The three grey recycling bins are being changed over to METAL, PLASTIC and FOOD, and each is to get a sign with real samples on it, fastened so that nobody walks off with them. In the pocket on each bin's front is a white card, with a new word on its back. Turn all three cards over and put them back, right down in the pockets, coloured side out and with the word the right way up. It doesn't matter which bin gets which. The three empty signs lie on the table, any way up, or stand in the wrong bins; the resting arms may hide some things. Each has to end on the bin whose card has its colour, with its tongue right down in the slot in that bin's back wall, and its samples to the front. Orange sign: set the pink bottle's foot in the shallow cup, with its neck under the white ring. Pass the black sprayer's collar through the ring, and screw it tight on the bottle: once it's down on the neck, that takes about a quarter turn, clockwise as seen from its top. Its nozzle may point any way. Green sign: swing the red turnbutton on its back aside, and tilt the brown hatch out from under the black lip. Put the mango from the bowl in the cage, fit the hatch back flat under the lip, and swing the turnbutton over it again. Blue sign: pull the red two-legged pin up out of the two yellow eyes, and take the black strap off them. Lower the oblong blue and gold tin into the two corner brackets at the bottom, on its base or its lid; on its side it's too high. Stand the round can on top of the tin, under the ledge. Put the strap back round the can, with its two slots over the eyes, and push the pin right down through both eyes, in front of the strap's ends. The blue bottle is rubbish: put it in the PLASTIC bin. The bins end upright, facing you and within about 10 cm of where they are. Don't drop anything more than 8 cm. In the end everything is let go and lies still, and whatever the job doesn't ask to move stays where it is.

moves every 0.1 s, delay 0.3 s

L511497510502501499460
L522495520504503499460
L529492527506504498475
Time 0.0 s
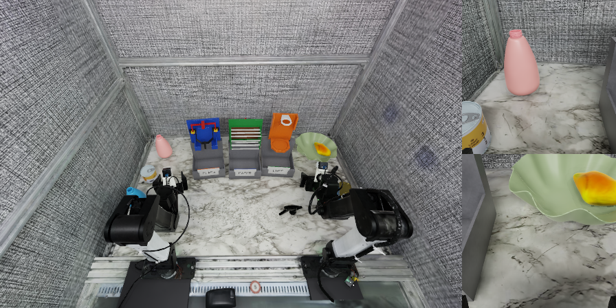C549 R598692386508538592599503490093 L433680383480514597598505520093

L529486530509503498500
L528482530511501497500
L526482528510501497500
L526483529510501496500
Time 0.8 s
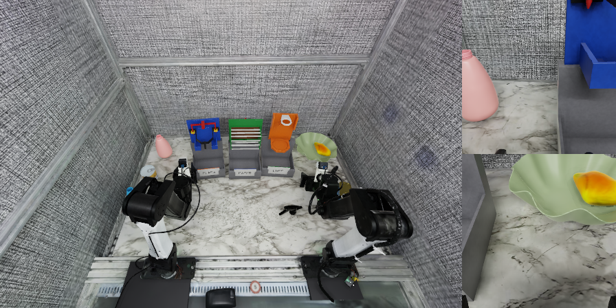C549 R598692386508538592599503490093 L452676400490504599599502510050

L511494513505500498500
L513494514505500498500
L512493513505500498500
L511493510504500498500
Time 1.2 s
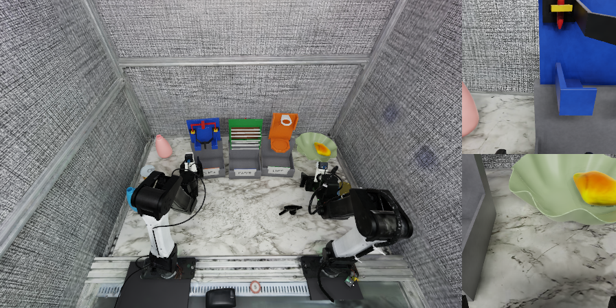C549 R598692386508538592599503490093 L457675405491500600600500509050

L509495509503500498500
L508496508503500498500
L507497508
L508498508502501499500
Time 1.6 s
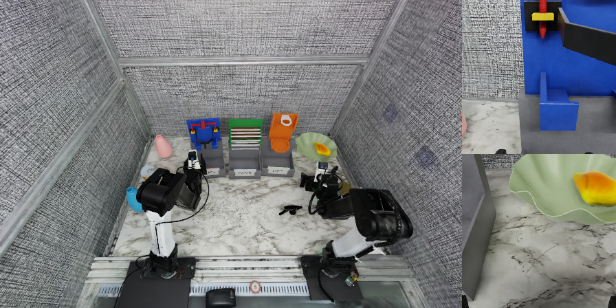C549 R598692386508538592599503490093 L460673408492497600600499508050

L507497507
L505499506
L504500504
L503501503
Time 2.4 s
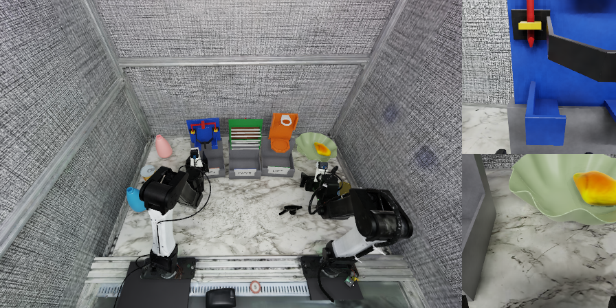C549 R598692386508538592599503490093 L462673410492496600600499508050

hold
hold
hold
hold
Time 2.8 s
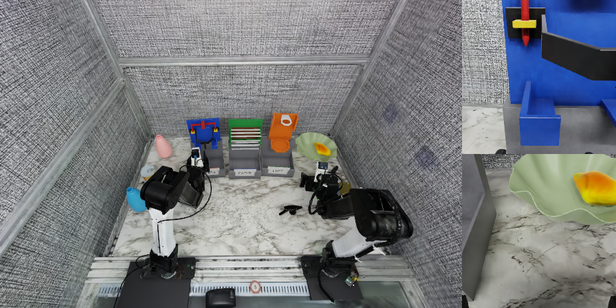C549 R598692386508538592599503490093 L463673410493496600600498507050

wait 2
L498499509
L496498517
L495499516
L494502517
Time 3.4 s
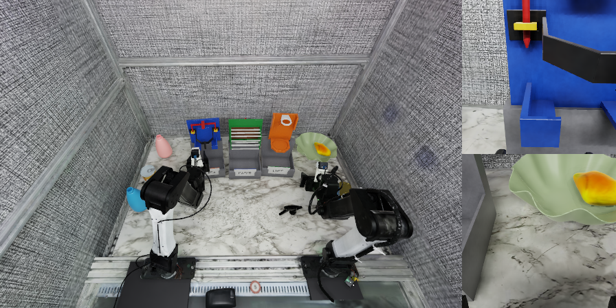C549 R598692386508538592599503490093 L463672411493494600600498507050

L495506516497499501500
L496506517497500501500
L497506512496500501500
L496507510496500501500
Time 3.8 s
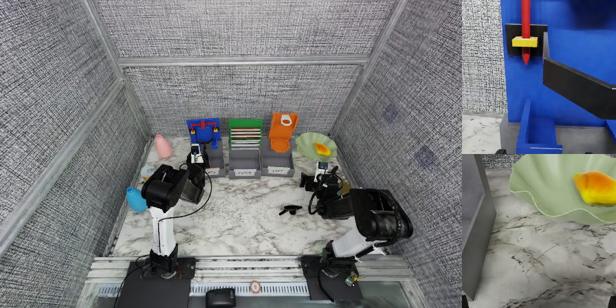C549 R598692386508538592599503490093 L462670416491492599600496508050

L496506510496501501500
L496505511497501501500
L495505511497501501500
L496506511497501502500
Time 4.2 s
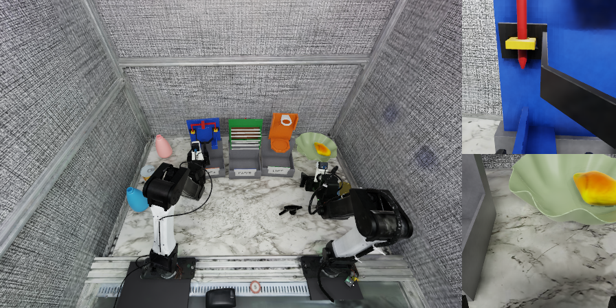C549 R598692386508538592599503490093 L462670419491493599600496509050

L497506510497501502500
L497506507497501501500
L497506505497501501500
L497506503497501501500
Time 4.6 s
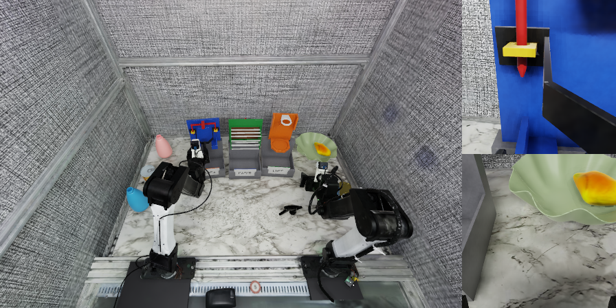C549 R598692386508538592599503490093 L462669422491493599600496509050

L497505503497501501500
L497505503
L497505503
L497503502
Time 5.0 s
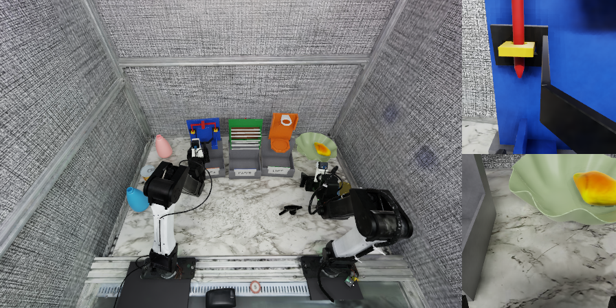C549 R598692386508538592599503490093 L462670422491494599600497509050

L499502501
hold
hold
hold
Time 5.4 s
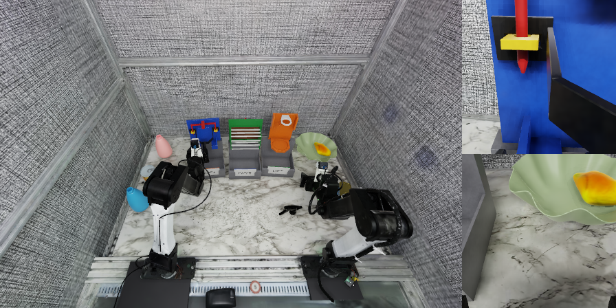C549 R598692386508538592599503490093 L461671423492496600600498508050

L500499500501499500460
L500499500501499500460
L499499500501499500470
L501499500501500500472
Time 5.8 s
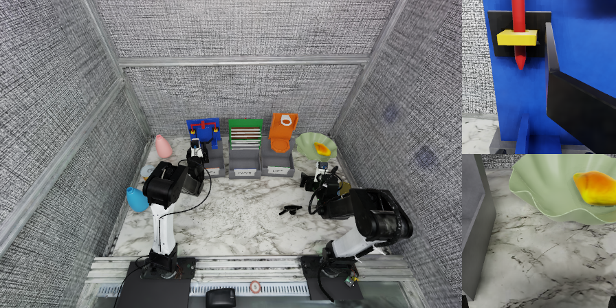C549 R598692386508538592599503490093 L461672423492496600600498508031

L501499500501500500472
L501499500501500500472
hold
hold
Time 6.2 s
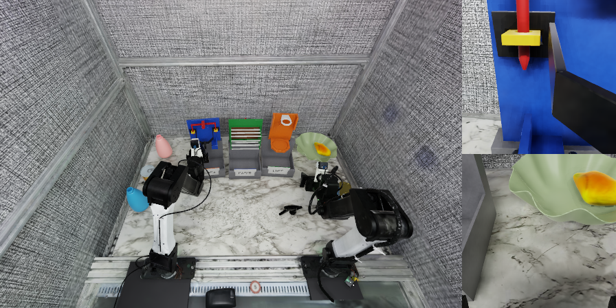C549 R598692386508538592599503490093 L461671423492497600600498508030

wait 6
L500497500499500500490
L500496501497500500490
L500495502495500499490
L500495502494500499490
L500495502495500499490
L500495501496500499490
L500496501
L500496501
L500496500
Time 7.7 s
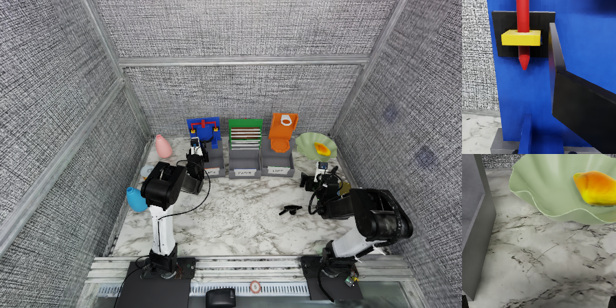C549 R598692386508538592599503490093 L461671423491500600600497509030

L500496500
L500496500
L500496500
L500497500
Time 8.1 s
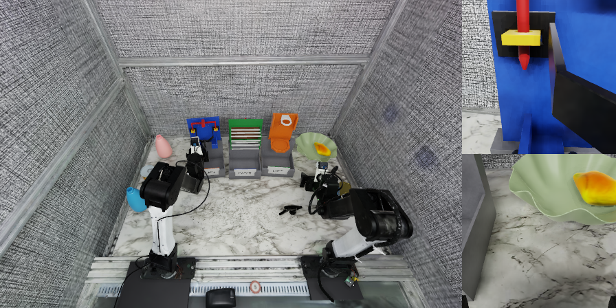C549 R598692386508538592599503490093 L461671424491502600600497509030

L500497500
L500497500
L500497500
L500497500
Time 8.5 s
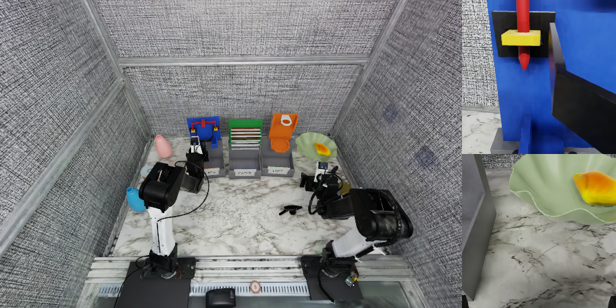C549 R598692386508538592599503490093 L461671424491503600600497509030

L500497500
L500497500
L500497500
L500497500
L500497500
L500497500
L500497500
L500497500
L500497500
L500497500
L500497500
L500498500
L500498500
L500497500
L500496500
L500494500
L500492500
L500490500
L500487500
L500484500
L500484500503500500490
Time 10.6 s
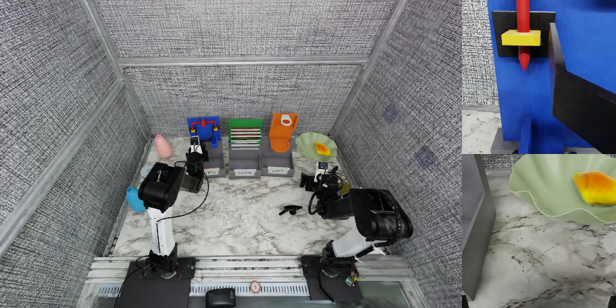C549 R598692386508538592599503490093 L461671424492505600600498508030

L500482499504500500490
L500479499505500500490
L500478499505500500490
L500475499505500500490
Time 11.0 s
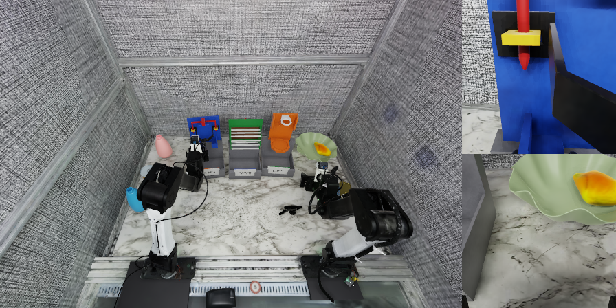C549 R598692386508538592599503490093 L461671424492506599600498509030

L500472499505500500490
L500471499506500500490
L500500500500500500490
L500500500500500500490
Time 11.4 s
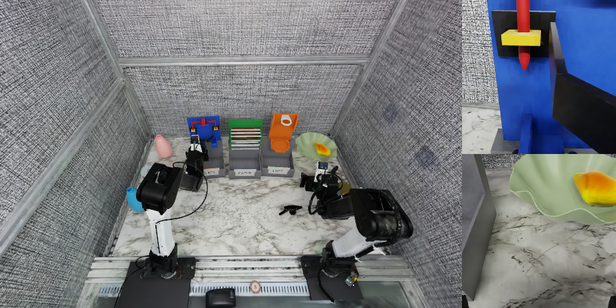C549 R598692386508538592599503490093 L461671424492508599600498509030

hold
hold
L500498499503500500490
L501498499505500500490
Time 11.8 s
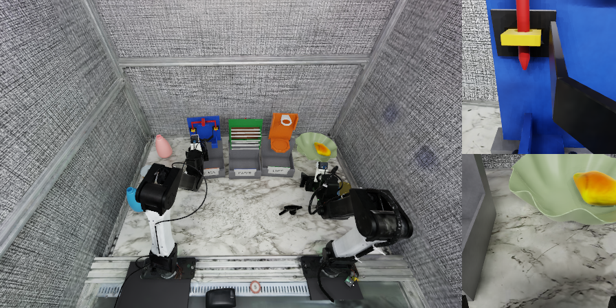C549 R598692386508538592599503490093 L461671424492509599600498509030

L501498498506500500490
L501497497508500500490
L501497497508500500490
L501499498506500501490
L501503498504500501490
L501504498503500501490
L501504499503500501490
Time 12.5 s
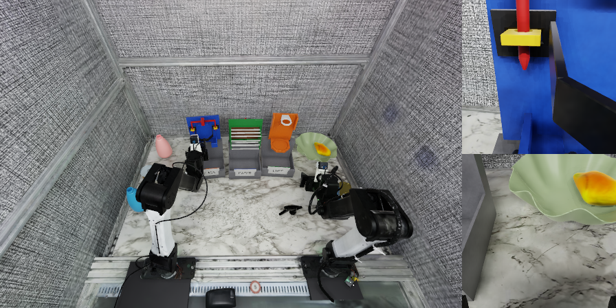C549 R598692386508538592599503490093 L461669423492504600600497508030

L501504499
L501503499
L500503500
L499503500
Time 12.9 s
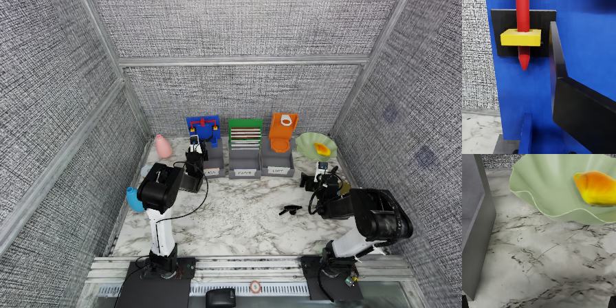C549 R598692386508538592599503490093 L461669423492501600600497508030

L499503500
L500503500
L500503500
L499503500
